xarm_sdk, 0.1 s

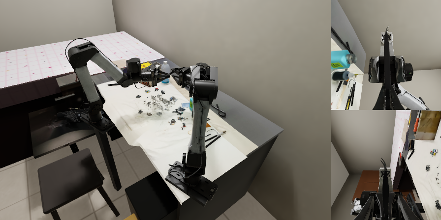R 384 53 233, 8 100 -1, 3 -1 -100, 39. L 341 63 231, 63 -78 2, -4 -1 100, 7. Camera -391 -467 717, 62 47 -63, 60 -80 0
right.set_servo_cartesian([384.2, 53.3, 232.6, -90.5, -1.8, -4.7])
right.set_gripper_position(352)
left.set_servo_cartesian([341.5, 63.2, 230.9, 88.9, -2.3, 38.8])
left.set_gripper_position(67)

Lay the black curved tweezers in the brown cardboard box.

right.set_servo_cartesian([384.3, 53.3, 232.6, -90.5, -1.7, -4.7])
right.set_gripper_position(358)
left.set_servo_cartesian([341.2, 65.6, 231.1, 88.8, -2.5, 38.6])
left.set_gripper_position(0)
